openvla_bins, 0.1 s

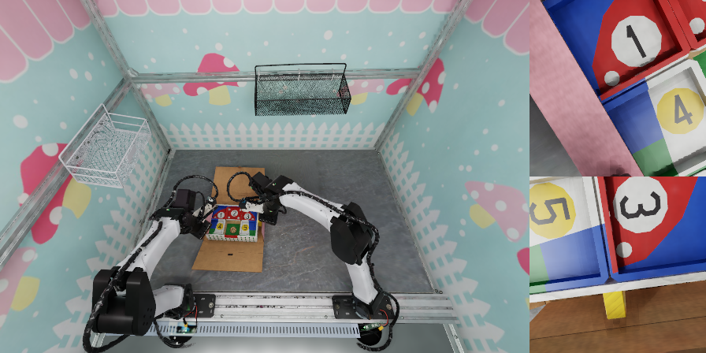R 5 170 873, -17 56 81, 19 -79 59, 0. L -236 201 860, 17 34 93, 84 44 -31, 0. Camera 881, -1 -59 -80

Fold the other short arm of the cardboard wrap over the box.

125 128 129 128 128 128 0 128 129 128 128 128 128 0
